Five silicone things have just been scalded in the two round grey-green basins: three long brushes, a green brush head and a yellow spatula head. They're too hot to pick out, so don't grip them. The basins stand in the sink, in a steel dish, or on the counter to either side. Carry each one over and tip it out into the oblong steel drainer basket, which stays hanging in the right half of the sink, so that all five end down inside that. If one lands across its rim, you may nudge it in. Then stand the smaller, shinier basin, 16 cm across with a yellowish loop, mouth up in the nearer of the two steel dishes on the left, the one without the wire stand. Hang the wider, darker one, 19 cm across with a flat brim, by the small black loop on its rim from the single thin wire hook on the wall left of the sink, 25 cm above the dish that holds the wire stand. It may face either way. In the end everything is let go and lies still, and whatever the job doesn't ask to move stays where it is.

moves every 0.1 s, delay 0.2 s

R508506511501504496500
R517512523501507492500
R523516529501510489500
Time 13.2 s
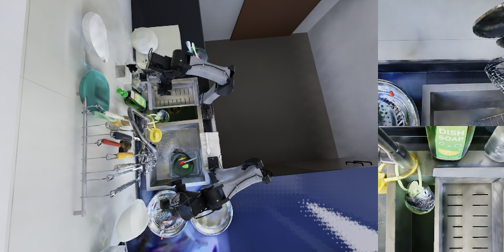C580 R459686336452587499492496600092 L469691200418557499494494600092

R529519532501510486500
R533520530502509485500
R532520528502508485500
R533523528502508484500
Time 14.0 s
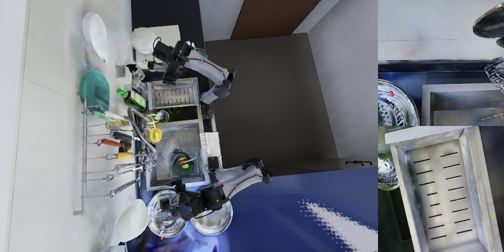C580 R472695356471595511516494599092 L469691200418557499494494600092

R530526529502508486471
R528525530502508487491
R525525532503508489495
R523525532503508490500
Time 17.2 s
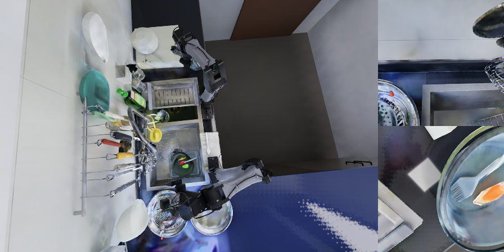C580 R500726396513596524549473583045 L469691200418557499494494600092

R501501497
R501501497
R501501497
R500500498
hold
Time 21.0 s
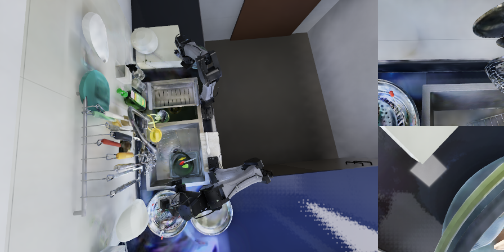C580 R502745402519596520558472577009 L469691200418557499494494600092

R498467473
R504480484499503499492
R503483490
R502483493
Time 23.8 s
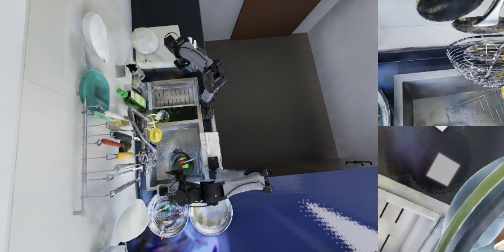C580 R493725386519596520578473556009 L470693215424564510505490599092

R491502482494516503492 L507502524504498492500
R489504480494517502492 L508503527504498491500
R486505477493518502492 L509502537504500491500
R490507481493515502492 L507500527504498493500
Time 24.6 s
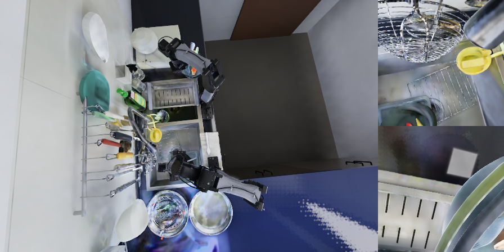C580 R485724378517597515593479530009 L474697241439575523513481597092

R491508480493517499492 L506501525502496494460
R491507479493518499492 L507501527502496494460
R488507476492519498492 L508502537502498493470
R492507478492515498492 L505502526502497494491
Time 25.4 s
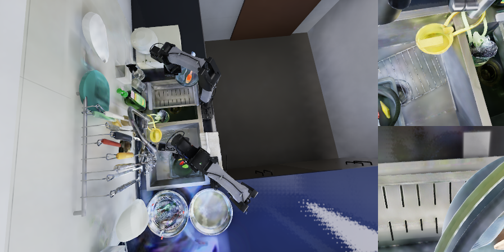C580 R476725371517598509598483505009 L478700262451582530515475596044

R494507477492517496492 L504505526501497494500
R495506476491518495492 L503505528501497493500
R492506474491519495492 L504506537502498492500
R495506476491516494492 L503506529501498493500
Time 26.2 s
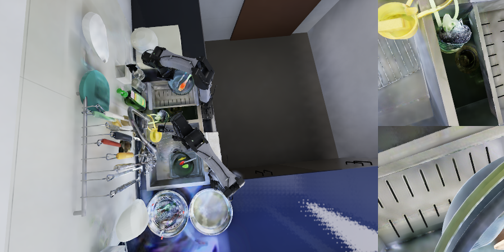C580 R466726363516599502596485477009 L480705284462587532513471595044

R496505476493516497492 L502510534504500491500
R495505478494516499492 L500509536505500491500
R492505477495517500492 L498509542505500491500
R492505480495514501492 L500509536504501492500
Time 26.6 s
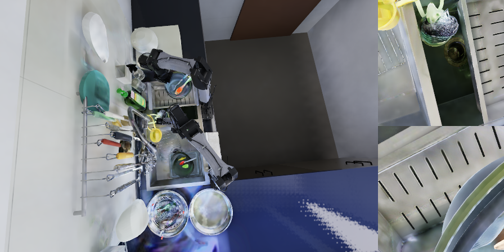C580 R462726358514599499592487462009 L479709295470589534510468594044

R492504483496512502492 L501509532504501492500
R493504486496511503492 L501506528505500493500
R494503487497509504492 L500504527505500494500
R496503487497508504492 L501506524504500495500
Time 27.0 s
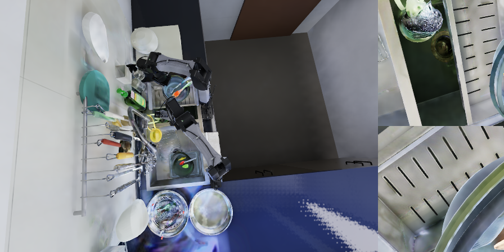C580 R458726355510599499587490452009 L478712304476590536508465593044

R499503487496506503492 L502505522503501495500
R502502488496505502492 L502503520503501496500
R503502488496504501492 L501502519504501497500
R503503488496504501492 L502503516503500496500
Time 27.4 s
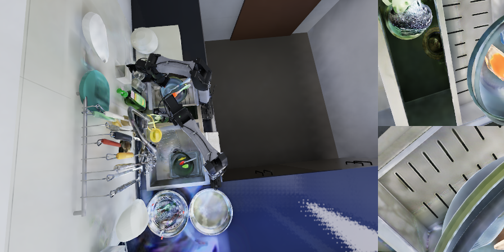C580 R455726354506600500585495447009 L477714309479591537507464593044

R504503488496503501492 L502503516503500496500
R504503488496503501492 L501503518503500497500
R505503489496503500492 L502503514502501497500
R506503490495502500492 L503501512502501498500
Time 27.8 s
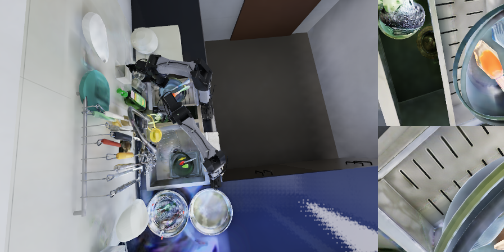C580 R454726353503600501583498445009 L477715312481590538506462592044

R507504491495501499492 L503500510
R507504491495501499492 L503500508
R507503491495501499492 L503500508
R506503492496500499492 L503500508
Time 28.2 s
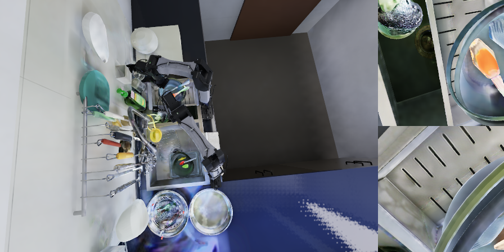C580 R454726353502600501582499443009 L477715313482591538506462592044

R504501494497500499492 L502500508
R503501496 L501500505
R502501498 L500500503
R502501499
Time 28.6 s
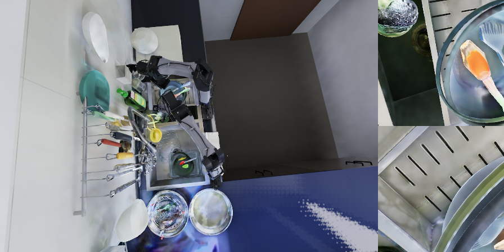C580 R455727351502600499582497443009 L477715314483590539506461592044

R502501499
R502500500
R502500500
R502500500
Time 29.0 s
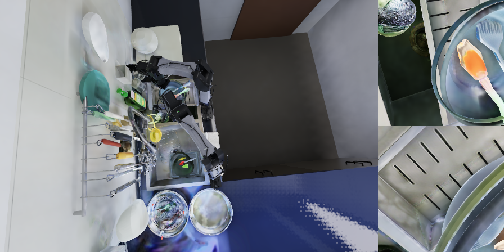C580 R455727351502600498582497443009 L477715315483590540506461592044

R502500500
R502500500
hold
hold
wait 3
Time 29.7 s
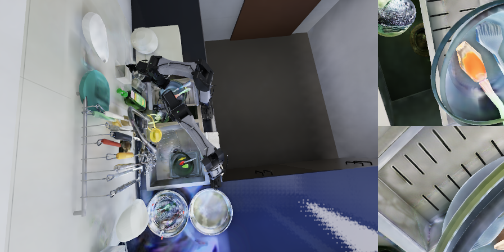C580 R455727351503600498582496443009 L477715315483590540506460592044

hold
L497514506
L494527513
L492536516
L493542515
L494540512
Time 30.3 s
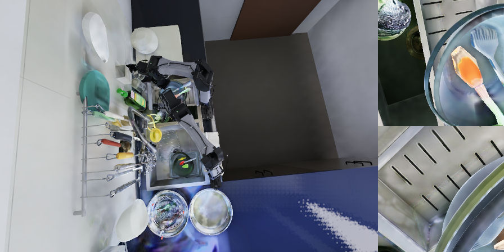C580 R455727351503600498582496443009 L476719319482589542507459591044

L495533510
L497524506
L498521503
L499521501
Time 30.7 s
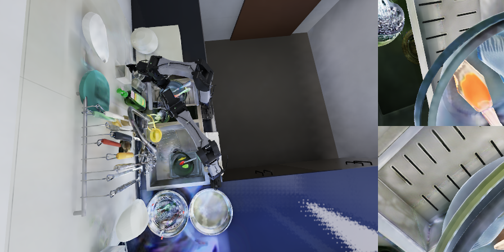C580 R455727351503600498582496443009 L474728323483590541507460591044

L500522500
L501523500
L501522499
L501521499
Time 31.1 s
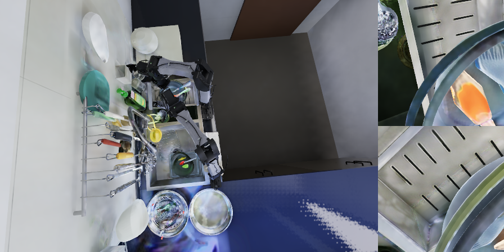C580 R455727351503600498582496443009 L473731325482589542507458591044

L501518497
L502517496498499499485
L502517495498499498485
L502515494497499498485
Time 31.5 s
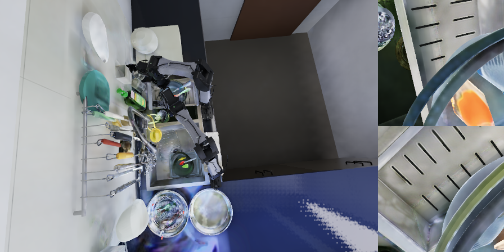C580 R455727351503600498582496443009 L472733327482589543507458590037

L502512495498500499492
L502512495498500499486
L502511495498500499490
L501509496498500499488
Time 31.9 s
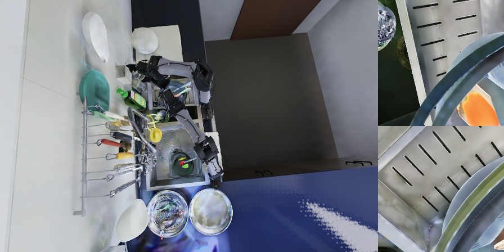C580 R456727351504600499582496443009 L472735326483589542507458591020

R499500498 L501508497499500499493
R499500497 L501507498499500499489
R499500497 L501507498499500499489
R500500497 L501507497499499499490
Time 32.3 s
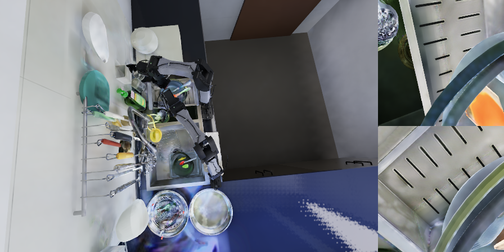C580 R456727352504600500583497444009 L473736326483589542507459591011

R501500497 L501506496
R501500496497501500492 L502506496
R502500495497501499492 L503505495497499498490
R502500495497502499492 L503505494497499498490
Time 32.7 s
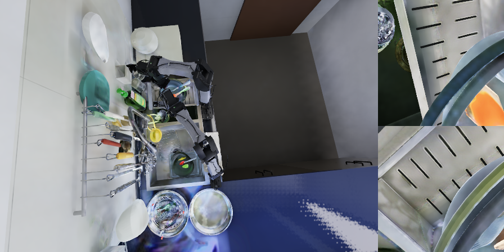C580 R455727352503600501583498444009 L472736327482588543508458590011

R502500495497501499492 L503505494497499498490
R502500495497501499492 L503505494497499498490
R502500495497501499492 L503505494497499498490
R502500495497501499492 L503505494497499498490
R502500495497501499492 L503505494497499498490
R502500495497501499492 L503505494497499498490
R502500496497501500492 L503504494497499498490
R502500496 L503504495497499498490
R502499496 L503504495498499498490
R502499496 L503504495498499498490
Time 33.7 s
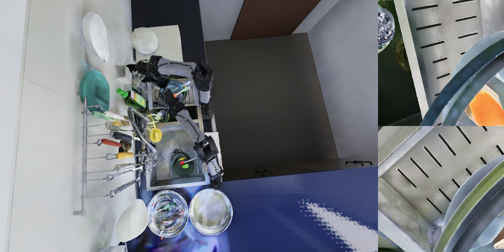C580 R455727352503600500583498444009 L472736327482588543508458590010

R502499497 L503504495497499498490
R502499497 L503504495497499498490
R502500497 L503504495498499498490
R502499497 L503504495498499498490
R502499497499501499514 L503504495498499498490
R502499497499500499510 L503504495498499498490
R503499498500499499520 L502504495498499498490
R505500507505496498510 L497499496498498500492
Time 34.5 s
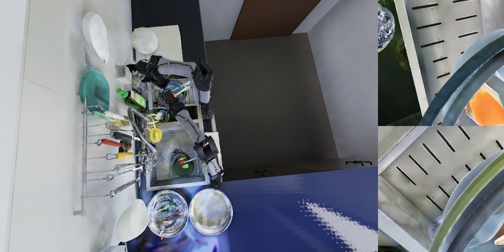C580 R454726349501600493580496440020 L474737326484589542508458591008

R503500511508495498516 L496496498499499501492
R500500513509495499510 L496496499499499501492
R499485515509496500506 L496496499
R496471516509497502500 L496495500
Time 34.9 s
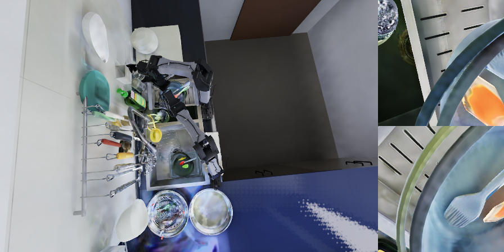C580 R456726347504599490580491441039 L474738326485590541507460591008

R495459519510495504500 L496494501
R496457522511492505500 L497492502
R499470521511493503500 L497492502
R500472527514489505500 L499495501
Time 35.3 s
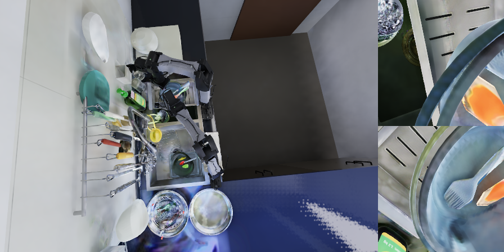C580 R455716347501600491582494444040 L474739325484591539506461592008

R502472531516485506500 L500497499
R502465532519482510500 L500498499
R503459532521481512500 L500498499
R506455527523481513500 L500498499
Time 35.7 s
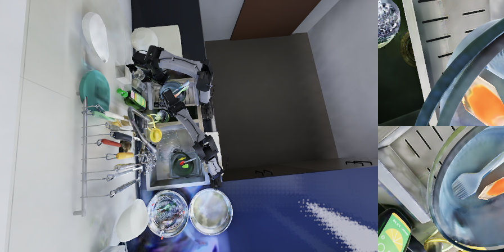C580 R454708349495600495589502454040 L474738326484590540506460592008

R506453524524481513500 L500498499
R506454519524481513500 L500498500
R504454515525482513500 L500498500
R503454509525482513500 L501498500
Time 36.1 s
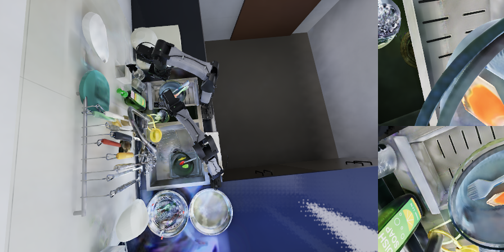C580 R457695352481598505594520474040 L473738326484590540506460592008

R502453504526482513500
R502452500525483514500 L492499504496502507492
R503453498525484515500 L484500508492503514493
R504454495524485515500 L477502512488504520492
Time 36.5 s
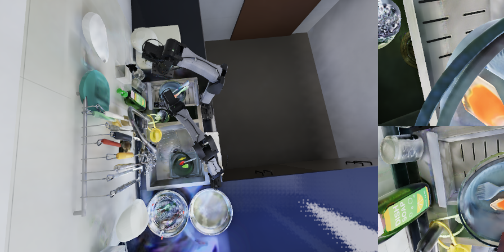C580 R460683348467593514594533498040 L473738326483590540506461592008

R504454493524485516500 L474509514484505522492
R499465501520492513500 L486515509485505516492
R499466500519492513500 L488516508485505517492
R499465496519491514500 L486513507485505519492
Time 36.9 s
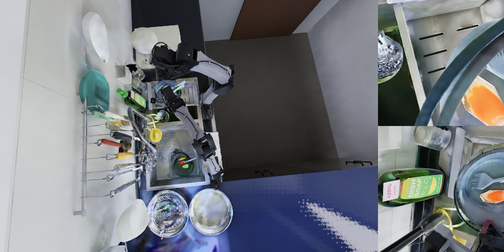C580 R464673340453587518587542524040 L465736329468588535514468594008

R500461488520487517500 L482508512488506524492
R503458485520486519500 L481507516490507527492
R504457485519487520500 L483505519493508530492
R501457485518488521500 L484506521494509531492
